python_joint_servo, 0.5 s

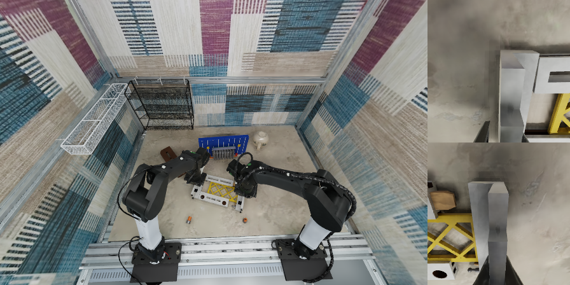R joints 44 103 67 -55 1 62, 224 -93 44, -1 -2 -100, -30 -95 3, 10. L joints -28 109 72 -54 -1 -10, 296 149 29, -2 2 -100, -31 -95 -1, 25. Camera -46 56 799, 63 -1 -77, -3 -100 -1
right.servo_j([0.766, 1.791, 1.173, -0.968, 0.024, 1.074])
right.gripper.move(0.010)
left.servo_j([-0.483, 1.908, 1.260, -0.939, -0.011, -0.177])
left.gripper.move(0.025)

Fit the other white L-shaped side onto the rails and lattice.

right.servo_j([0.770, 1.790, 1.188, -0.961, 0.023, 1.084])
right.gripper.move(0.000)
left.servo_j([-0.488, 1.915, 1.249, -0.893, -0.006, -0.174])
